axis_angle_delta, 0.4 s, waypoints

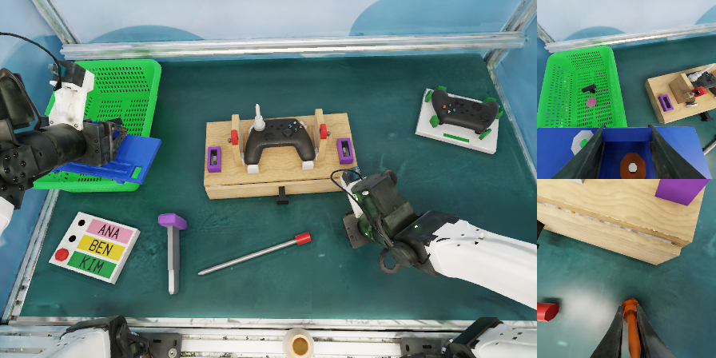R 267 -141 25, 49 20 -85, 38 -92 1, 15. L 343 317 246, 73 -14 -67, -19 -98 0, 52. Camera 2 6 708, 47 5 -88, 2 -100 -5

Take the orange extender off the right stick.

right position: 0.0 0.0 0.0; rotation: 0.22 -0.76 0.61 0.3; gripper: 1.4
left position: 0.0 0.0 0.0; rotation: -0.59 -0.80 0.05 0.1; gripper: 4.6
